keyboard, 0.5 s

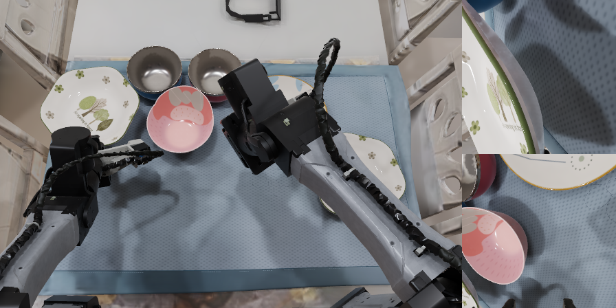R 38 673 305, -19 91 37, 55 41 -73, 31. L -247 773 338, -13 64 76, 11 77 -63, 4. Camera 850, 3 92 38, 100 -3 0

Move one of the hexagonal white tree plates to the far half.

R> x1 L> f25 w6 i2 x4
